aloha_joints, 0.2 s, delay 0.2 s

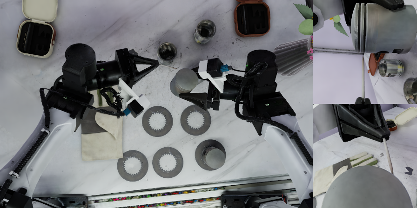R joints 11 100 58 -1 -67 -23, 358 -78 164, 12 96 -27, 94 -19 -29, 57. L joints -21 106 67 16 52 97, 403 6 195, 24 -94 -24, -27 17 -95, 2. Camera 274 12 865, 5 -2 -100, -1 -100 2
[-0.361, 1.851, 1.163, 0.286, 0.905, 1.686, 0.02, 0.185, 1.740, 1.018, -0.016, -1.164, -0.408, 0.61]

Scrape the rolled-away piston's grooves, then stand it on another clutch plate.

[-0.358, 1.854, 1.162, 0.286, 0.951, 1.653, 0.00, 0.185, 1.740, 1.018, -0.016, -1.164, -0.408, 0.18]
